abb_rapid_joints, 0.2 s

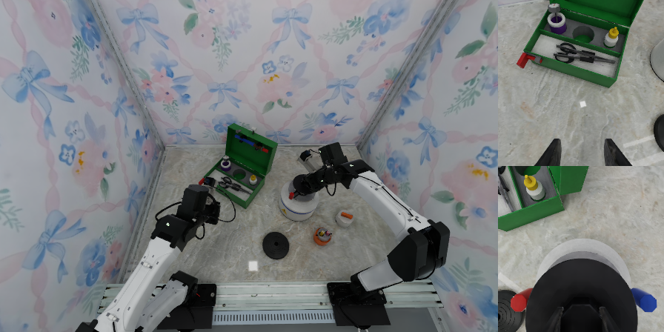R joints 19 91 82 -52 -9 -13, 365 -149 209, 41 31 -86, 58 -82 -2, 30. L joints -22 52 52 -45 -4 -5, 257 215 224, 66 -21 -72, -27 -96 3, 39. Camera -94 95 902, 61 -2 -79, -1 -100 1
T_ROB_R: MoveAbsJ [18.8,91.1,82.4,-51.6,-9.4,-13.3], vmax, fine, tool0;
T_ROB_R: g_MoveTo 30.0;
T_ROB_L: MoveAbsJ [-22.1,52.2,51.6,-45.3,-3.7,-5.1], vmax, fine, tool0;
T_ROB_L: g_MoveTo 39.0;

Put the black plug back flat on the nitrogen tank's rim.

T_ROB_R: MoveAbsJ [18.9,88.4,80.2,-48.0,-9.4,-13.8], vmax, fine, tool0;
T_ROB_R: g_MoveTo 22.7;
T_ROB_L: g_MoveTo 39.5;
